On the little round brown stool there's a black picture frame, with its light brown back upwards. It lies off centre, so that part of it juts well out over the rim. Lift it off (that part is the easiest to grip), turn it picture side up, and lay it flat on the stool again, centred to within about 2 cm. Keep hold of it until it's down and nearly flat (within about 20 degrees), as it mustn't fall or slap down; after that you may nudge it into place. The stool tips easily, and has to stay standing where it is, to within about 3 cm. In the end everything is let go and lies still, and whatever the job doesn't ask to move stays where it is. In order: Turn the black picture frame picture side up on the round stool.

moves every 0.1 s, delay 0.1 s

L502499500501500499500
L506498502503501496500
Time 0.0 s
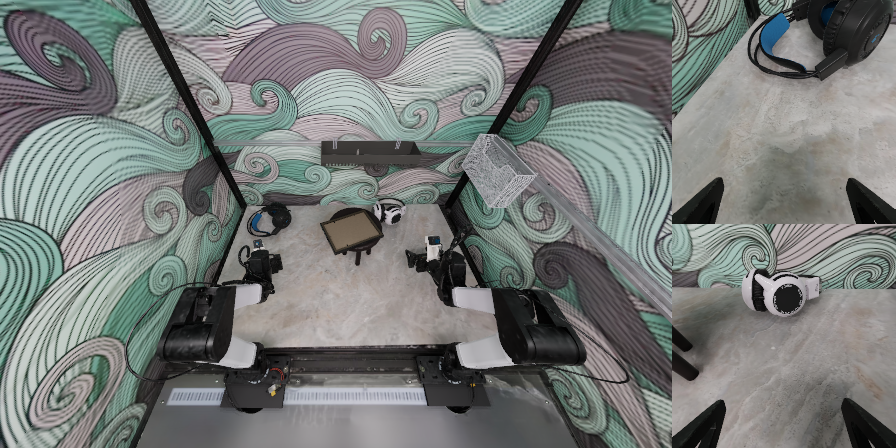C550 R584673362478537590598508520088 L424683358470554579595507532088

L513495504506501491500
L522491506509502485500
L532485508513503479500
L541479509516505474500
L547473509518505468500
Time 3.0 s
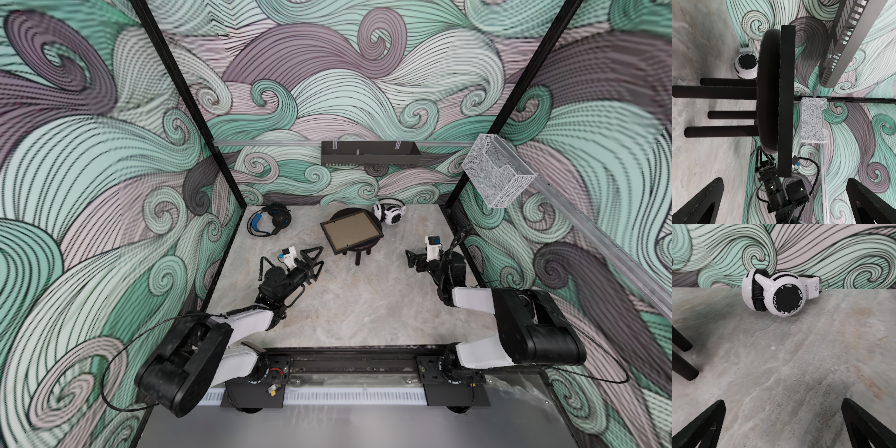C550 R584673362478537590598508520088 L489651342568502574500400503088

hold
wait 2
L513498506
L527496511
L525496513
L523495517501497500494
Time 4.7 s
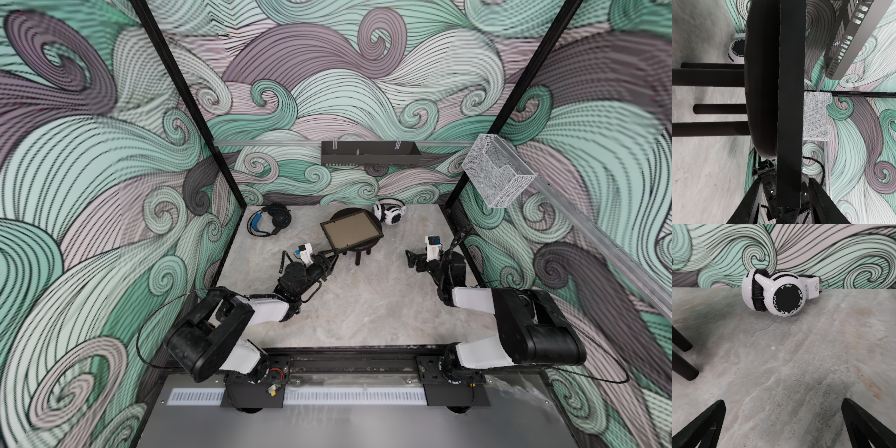C550 R584673362478537590598508520088 L503651346569503572501400503024

L500500505500498500486
L499501503500498500486
L499501502500499500486
L497491500501499502490
L496481498502499503490
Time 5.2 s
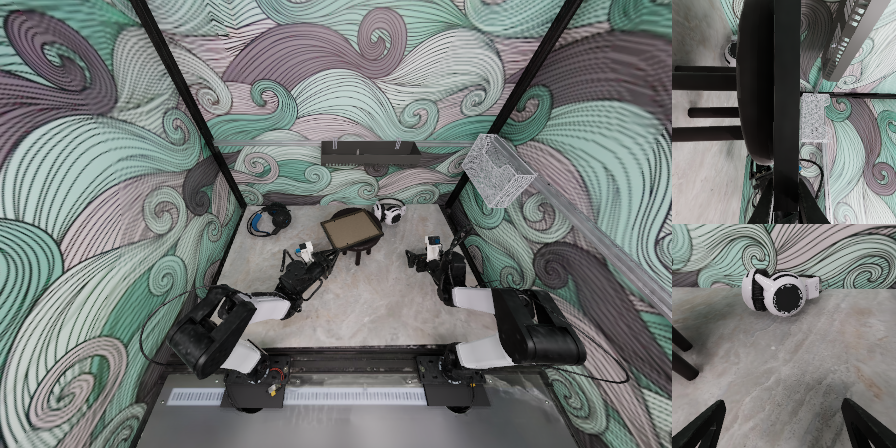C550 R584673362478537590598508520088 L503650347569502573501400502015

L494458502508499509490
L493437506514499515490
L493422515520501518490
L491414522524502520490
L493439514535503532490
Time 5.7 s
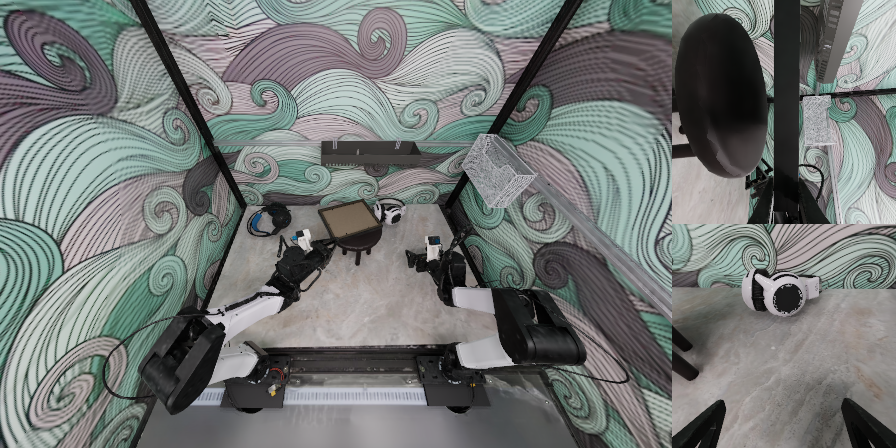C550 R584673362478537590598508520088 L501635352566505575514401494015

L498468501543504545490
L501488491550505555490
L503487489556506559490
L503478490561507559490
L503473490564508559490
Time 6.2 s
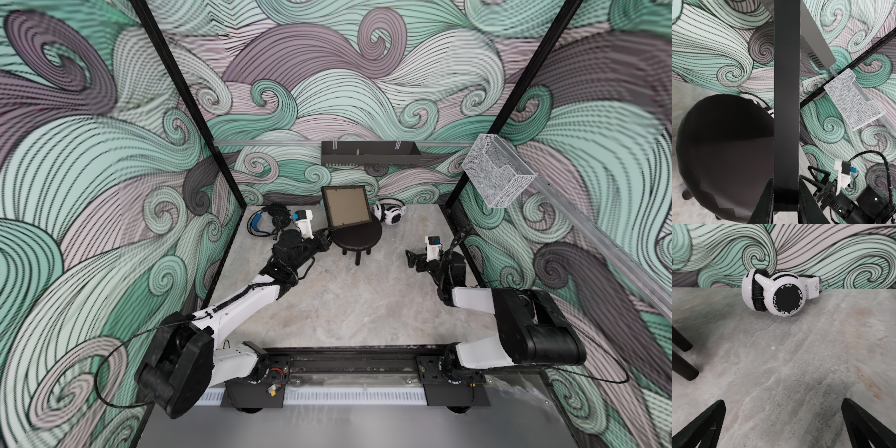C550 R584673362478537590598508520088 L499630356565511576563436456015

L503472491566508559490
L501475492565506560490
L500478493565505560490
L500478493565505560490
L500478493565505560490
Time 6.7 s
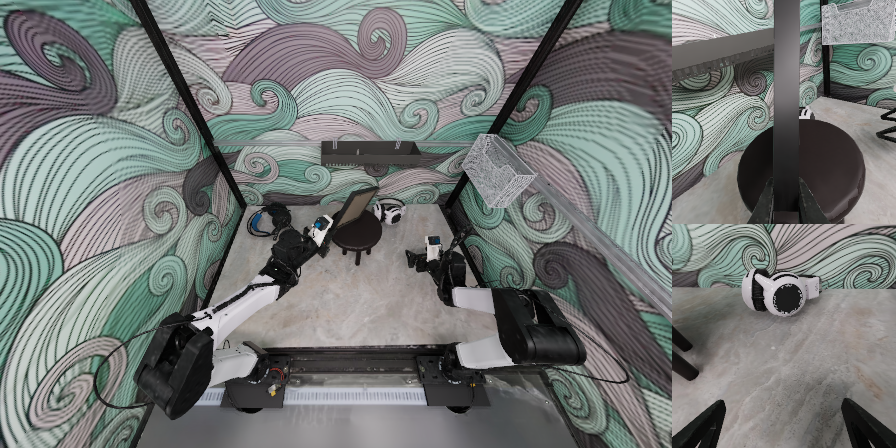C550 R584673362478537590598508520088 L500629356566510575570530435015

L500479493564505560490
L497491500553504547490
L495504508542504535490
L496509510530504522490
L496514508525504516490
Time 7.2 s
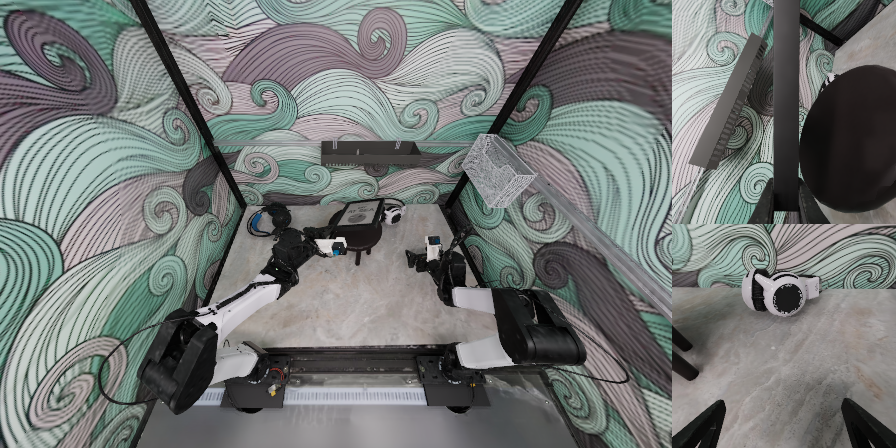C550 R584673362478537590598508520088 L499632358565511575524591466015

L498508502523505511490
L500498498523506507490
L501492498521506504490
L501489496517505502490
L502490495515505501490
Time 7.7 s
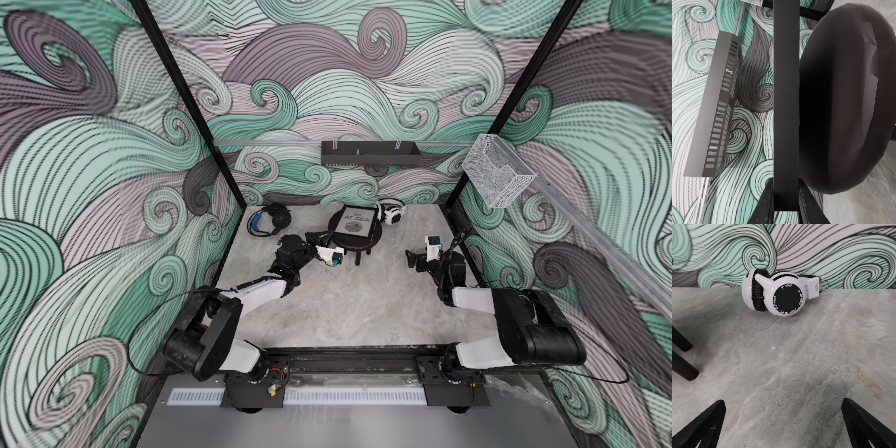C550 R584673362478537590598508520088 L497644362565512575505598480015

L501490494514504500490
L501491494513504500490
L500492494512504500490
L500493494511504500490
L500494494510504500490
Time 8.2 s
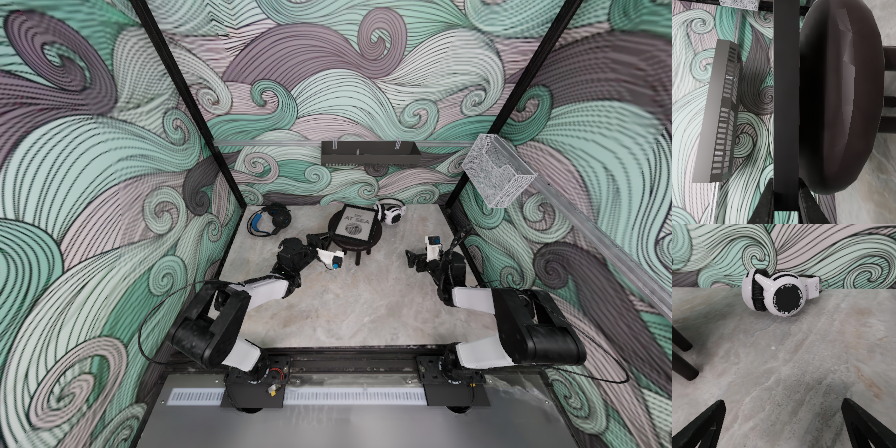C550 R584673362478537590598508520088 L498647362565509575499599489015

L500494494509504500490
L500493494507503499490
L500492493506503498490
L500491493505503497490
L500491493505503497490
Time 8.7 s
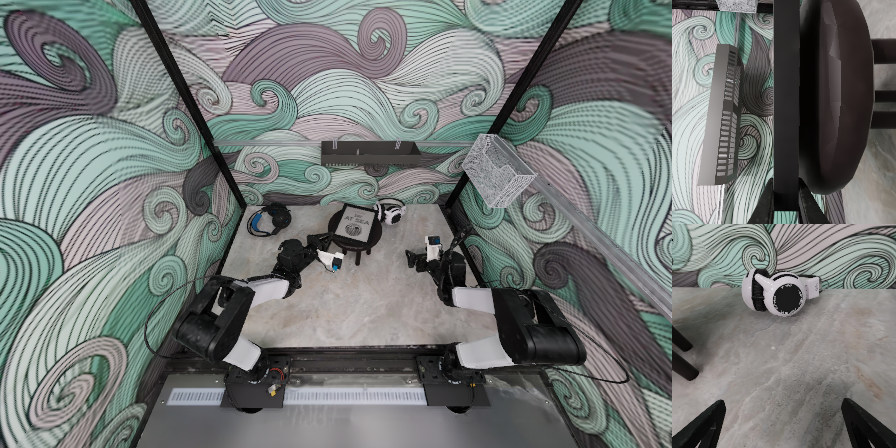C550 R584673362478537590598508520088 L498648362566508575496600493015

L500491493505503497490
L500491493504503497490
L501491494504503497490
L501490496504502497490
L501490498503502497490
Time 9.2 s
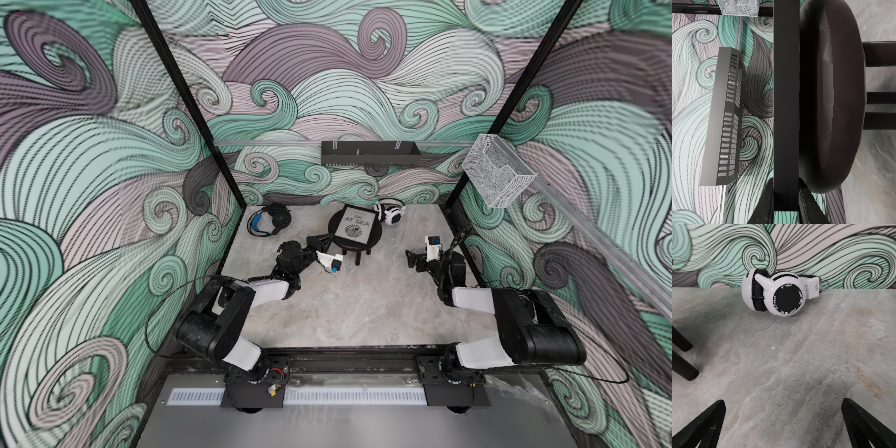C550 R584673362478537590598508520088 L498648361567506574497600495015

L500491499503501498490
L500494500
L499496501
L500498501
hold
